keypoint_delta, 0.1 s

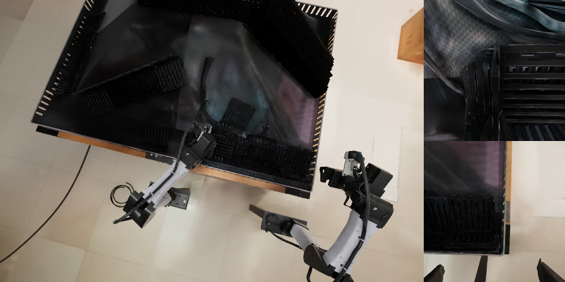R 483 819 50, 9 88 46, 98 1 -21, 92. L -26 987 202, 22 86 46, 95 -10 -28, 4. Camera 1134, 0 98 21, 100 0 0

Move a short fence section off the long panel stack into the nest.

R500500500 L500497500496501501504500499
